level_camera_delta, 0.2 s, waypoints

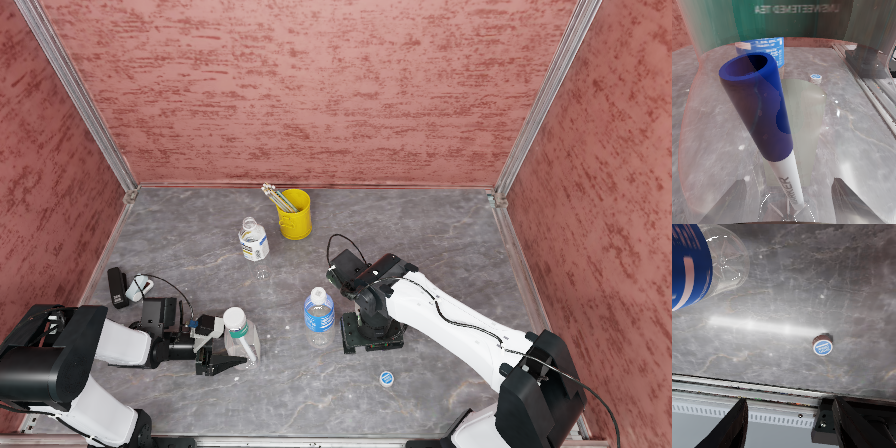R 68 744 297, -5 100 -3, 99 5 13, 58. L -196 817 329, 97 22 10, 10 -1 -99, 57. Camera 886, 1 77 63, 100 -1 0

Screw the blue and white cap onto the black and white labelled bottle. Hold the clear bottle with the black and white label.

R530541501510449500491 L502501497501502496459
